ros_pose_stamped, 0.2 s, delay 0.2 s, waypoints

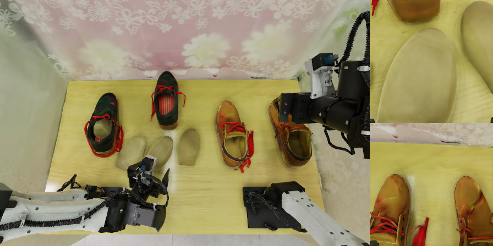R 253 -290 272, 56 4 -83, 6 -100 0, 94. L 101 103 42, 74 -29 -60, -33 -94 6, 93. Camera 55 0 720, 30 0 -95, 0 -100 0
right_pose: {position: {x: 0.2531, y: -0.2899, z: 0.2725}, orientation: {x: -0.955, y: -0.028, z: -0.295, w: 0.010}}
right_gripper: {position: 0.0940}
left_pose: {position: {x: 0.1012, y: 0.1035, z: 0.0421}, orientation: {x: 0.884, y: -0.138, z: 0.435, w: 0.099}}
left_gripper: {position: 0.0928}

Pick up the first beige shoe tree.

right_pose: {position: {x: 0.2534, y: -0.2895, z: 0.2725}, orientation: {x: -0.956, y: -0.027, z: -0.294, w: 0.010}}
left_pose: {position: {x: 0.1112, y: 0.0995, z: 0.0301}, orientation: {x: 0.887, y: -0.148, z: 0.428, w: 0.095}}
left_gripper: {position: 0.0940}
